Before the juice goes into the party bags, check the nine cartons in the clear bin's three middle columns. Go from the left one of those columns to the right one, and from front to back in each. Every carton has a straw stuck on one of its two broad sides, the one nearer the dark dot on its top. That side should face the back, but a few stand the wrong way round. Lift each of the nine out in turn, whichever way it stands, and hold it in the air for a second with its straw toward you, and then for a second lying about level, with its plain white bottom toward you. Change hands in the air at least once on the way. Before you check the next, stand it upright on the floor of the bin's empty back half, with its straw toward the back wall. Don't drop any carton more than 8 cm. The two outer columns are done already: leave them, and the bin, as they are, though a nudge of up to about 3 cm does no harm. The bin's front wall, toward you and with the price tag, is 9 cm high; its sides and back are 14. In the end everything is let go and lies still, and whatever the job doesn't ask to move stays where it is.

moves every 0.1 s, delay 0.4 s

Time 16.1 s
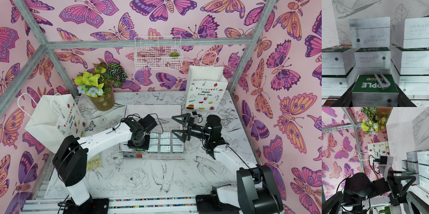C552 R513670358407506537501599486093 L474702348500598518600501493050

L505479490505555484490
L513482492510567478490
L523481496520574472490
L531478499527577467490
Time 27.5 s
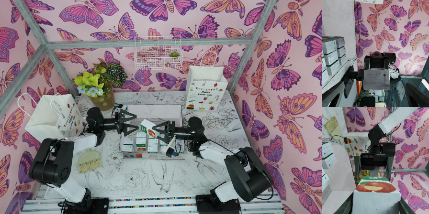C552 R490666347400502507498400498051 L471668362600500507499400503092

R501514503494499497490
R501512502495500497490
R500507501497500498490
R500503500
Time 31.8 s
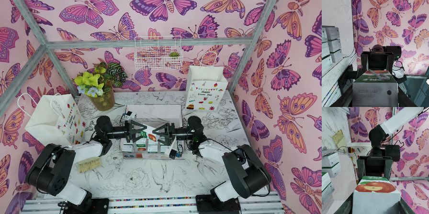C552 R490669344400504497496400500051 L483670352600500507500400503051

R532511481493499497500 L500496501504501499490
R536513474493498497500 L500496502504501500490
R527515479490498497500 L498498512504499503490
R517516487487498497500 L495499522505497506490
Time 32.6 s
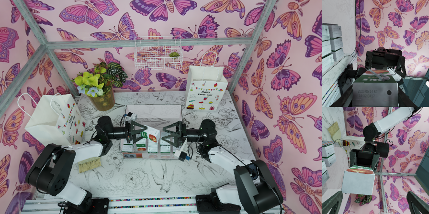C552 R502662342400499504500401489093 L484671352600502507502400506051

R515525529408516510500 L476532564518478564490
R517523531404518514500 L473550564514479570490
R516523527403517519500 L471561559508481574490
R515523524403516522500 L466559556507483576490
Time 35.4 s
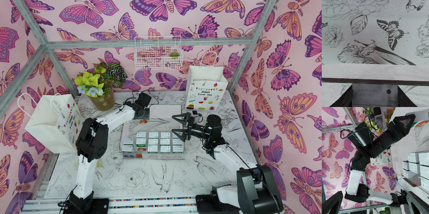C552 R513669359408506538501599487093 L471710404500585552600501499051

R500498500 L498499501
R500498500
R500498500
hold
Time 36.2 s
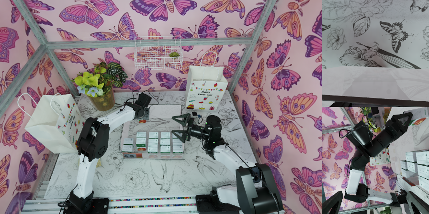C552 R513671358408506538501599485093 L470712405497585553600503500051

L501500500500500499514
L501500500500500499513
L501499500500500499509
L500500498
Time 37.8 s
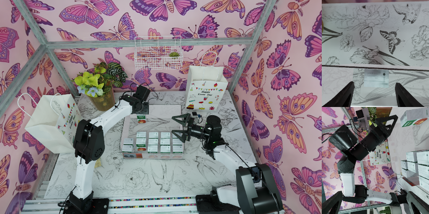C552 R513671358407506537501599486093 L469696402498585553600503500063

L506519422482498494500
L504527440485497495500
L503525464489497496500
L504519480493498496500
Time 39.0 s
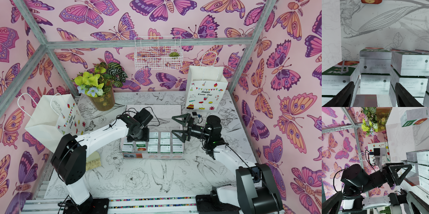C552 R513671358407506537501599486093 L472703359505596528600495501063

L499498495
L498499497
L499500498
hold
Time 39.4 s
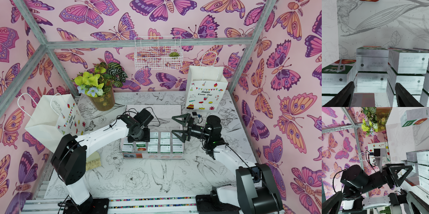C552 R513671358407506537501599486093 L474703358507596527600493501063

hold
hold
hold
hold
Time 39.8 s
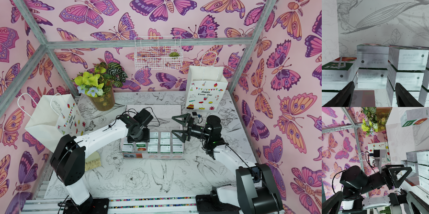C552 R513671358407506537501599486093 L473703357507596526600493502063

L500502501
L500504501
L500512500498500503500
L499521500496500504500
L498529501494502506500
L497536502493505508500
L498531503494506507500
L499522505496507504500
L500513505498506502500
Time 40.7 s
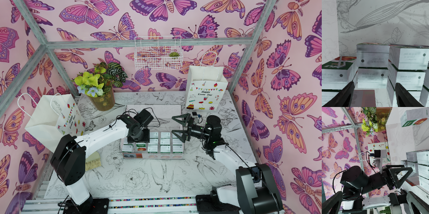C552 R513671358407506537501599486093 L473704357506597524600494501063

L501509505499505501500
L500508505499503501500
L500508505
L500508505
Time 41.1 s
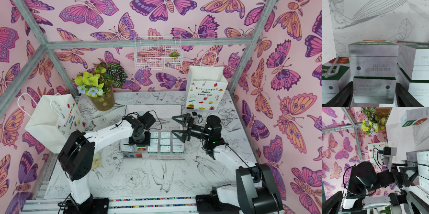C552 R513671358407506537501599486093 L473711356501598519600500497063

L500508505
L500507505
L501504505
L502501503
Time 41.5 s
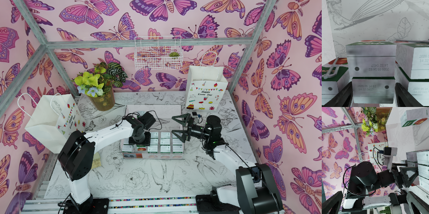C552 R513671358407506537501599486093 L473711356501598518600500495063

L501501503
L501501502
L501500502
hold
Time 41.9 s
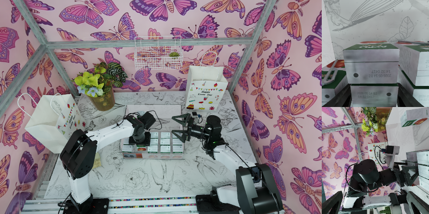C552 R513671358407506537501599486093 L473713356500599517600501494063

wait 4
L501500500501500500493
L501500500501500500493
L500500499500500500486
L499501497500500501486
L498497497499500500486
L498493496499500500486
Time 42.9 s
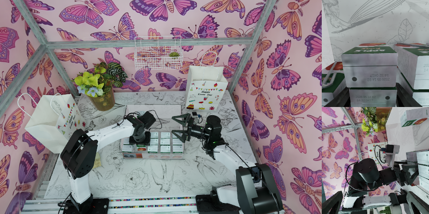C552 R513671358407506537501599486093 L473713357501598518600500494058

L495473495499500500486
L493454492499500500493
L493429488500500500493
L493411485501500499493
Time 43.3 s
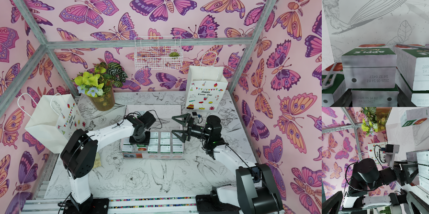C552 R513671358407506537501599486093 L473713358501598518600500494050

L492411477501503498490
L490420471500506498490
L493446469499522495490
L497466472500537491490
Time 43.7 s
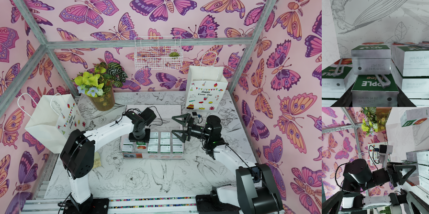C552 R513671358407506537501599486093 L474701358501598518600500494050

L503478479505555486490
L509481486511567480490
L516479495521573474490
L524476498529576469490
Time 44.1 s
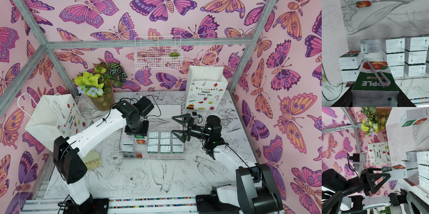C552 R513671358407506537501599486093 L474683354508598520599495484050

L530473498538576466490
L534469498544574463490
L534465498552570460490
L534461498557567457490
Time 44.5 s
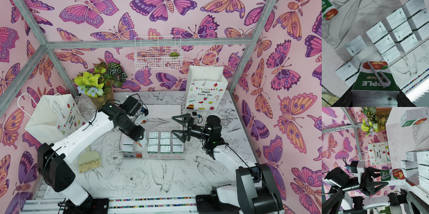C552 R513671358407506537501599486093 L473682350535593511567483428049

L533458497564561455490
L532453497569556453490
L528452495574548451490
L525448494578543449490
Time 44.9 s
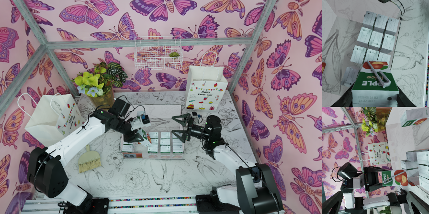C552 R513671358407506537501599486093 L478683350563577507514497401049

L519448493576534451490
L514448493574528453490
L508456493561521462490
L502464490550516469490
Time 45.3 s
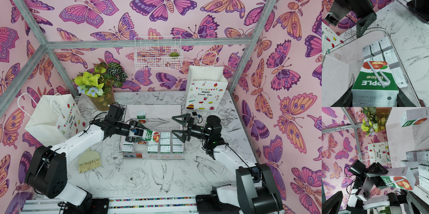C552 R513671358407506537501599486093 L484683351588547504477549416049

L498467488538512477490
L497468487527510484490
L496470488519507489490
L496477489513505493490
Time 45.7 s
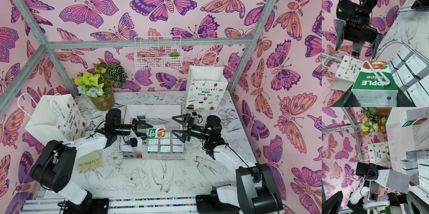C552 R513671358407506537501599486093 L489678353599516501487588455049

L497485492508504496490
L497489493505503497490
L497491494503502498490
L497492495503501498490
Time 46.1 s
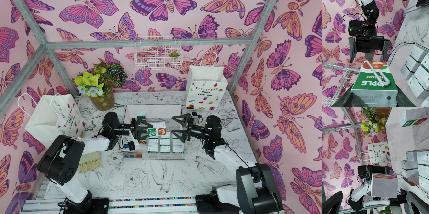C552 R513671358407506537501599486093 L490673352600502496497597477049

L497495497
L498495498
L499495499
L500495499
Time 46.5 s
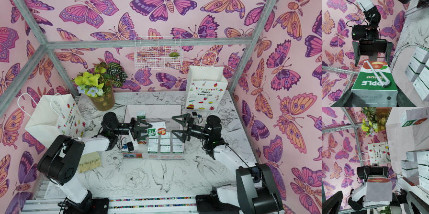C552 R513671358407506537501599486093 L490671351600500494499598481049

L500496499
hold
hold
hold
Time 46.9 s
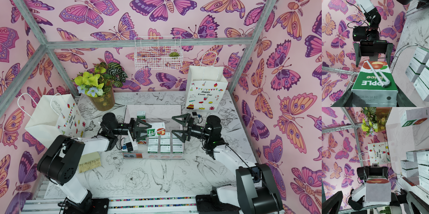C552 R513671358407506537501599486093 L489671350600499493500598482049

L500502501
hold
hold
hold
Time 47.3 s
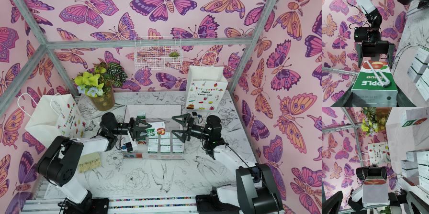C552 R513671358407506537501599486093 L489670350600499493500599483049

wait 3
R496499499500500500495
R493500498500500500495
R480500495500500500492
R466500491500500500492
R460500490500501500492
R463499493501503501492
R478499501501505501492
R489498505502506501492
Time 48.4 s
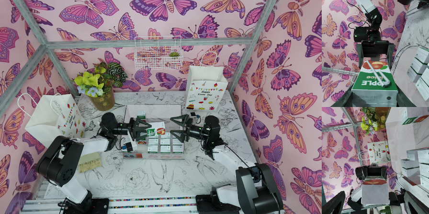C552 R509671357407507535501599485084 L489670350600499493500599483049

R498496507502506501492
R499495505503504501492
R499495503503502501492
R499496502502502501492
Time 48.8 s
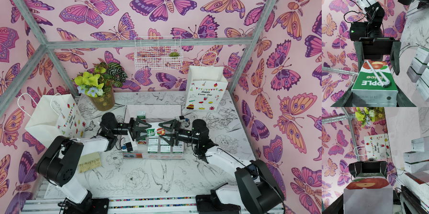C552 R497672352406508532503599484072 L489670350600499493500599483049

R499497502502502501492
R500498502501501501492
R500499501501501500492
R500500500500501500492
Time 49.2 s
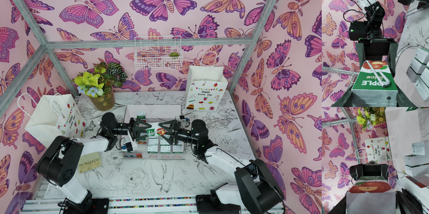C552 R497672353407507535502599485060 L489670350600499493500598482049

R500501500500501500492
R500501500500501500495
R500501500500500500495
R500500501500500500506
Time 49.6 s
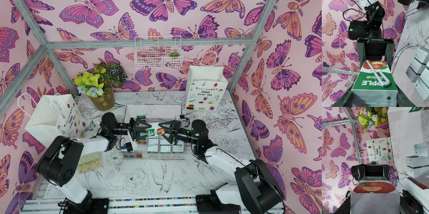C552 R497671354407506536501599486051 L489670350600499493499598482049

hold
R500500500500500500490 L500499500500500500540
L500499500500500500540
L488500498499500500529
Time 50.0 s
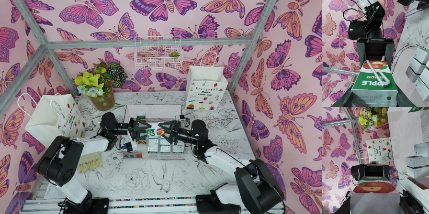C552 R497671353407506536501599486050 L489670350600499493499598482049

R499491500503499501490 L476502497498500501505
R499488499505499501490 L466503495497500501500
R499489499507499501490 L462502491496502501500
R499489501520501495490 L474501491494503501500
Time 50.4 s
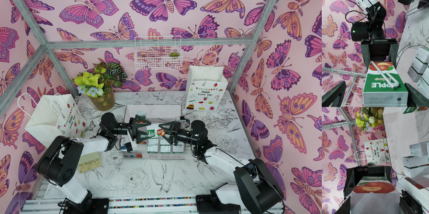C552 R497674354408509537503598483050 L489669350600498493501599485089

R499489502532503489490 L484501494490504502500
R499488504551506479490 L491502500475504503500
R500488507564508471490 L492502506461502504500
R501490509572510463490 L491502513445501505500
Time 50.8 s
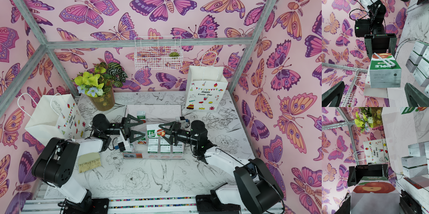C552 R497674354408509537504599484050 L479670351600498497502599486092

R502494512575512458490 L492503518434500506500
R503495514575512452490 L492506520425500506500
R505495515575513449490 L493509520420500506500
R506492516573513445490 L493510518417500505500
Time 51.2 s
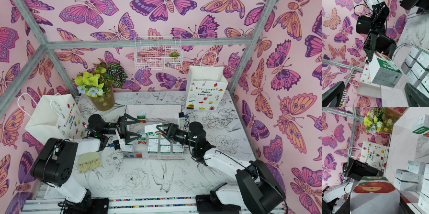C552 R495672354410509543522594527050 L475669351600498495500595468092

R506490517572513443490 L494511517415500505500
R506490516569513440490 L495509512415500504500
R505488517567513438490 L497509509416499503500
R505488516564512435490 L498509505416499502500
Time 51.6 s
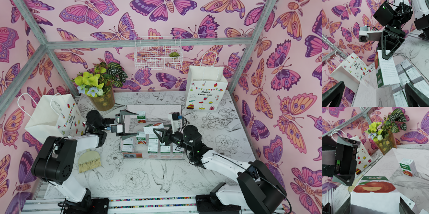C552 R494673357418512556556538574050 L473667356600499498499559420092

R506486516561513433490 L498508504416498502500
R507481514555512437490 L498506504417497501500
R507480512549511442490 L498504503418496501500
R507481511537509457490 L498502502421496500500
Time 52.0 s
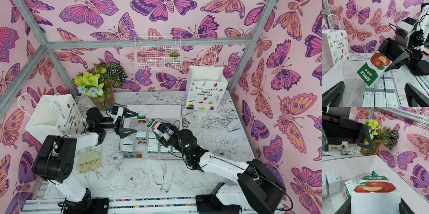C552 R494674358431516570552444564050 L472667360600499499499480402092

R506483510526508471490 L498501501423495499500
R504481509517506485490 L498501500434496499500
R502479507512504494490 L499503499445496499500
R500478506508502500490 L499503498462497499500
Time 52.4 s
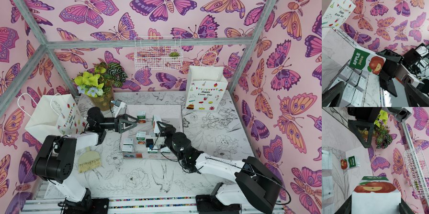C552 R494674359443517580512405529050 L472668361600499501500424435092

R499479505506502503490 L499504498476498500500
R499479504506502504490 L499503497486499500500
R499480504505502504490 L499502497491499500500
R499482503504501504490 L499502497493499500500
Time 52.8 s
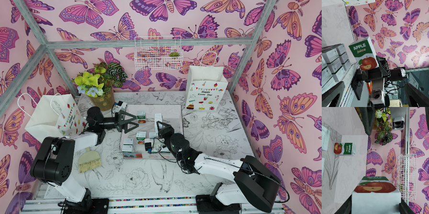C552 R495674360449518584491402515050 L472667363600499505500401487092

R499488502503500503490 L499502497495499501500
R499494501 L499501497
hold
hold
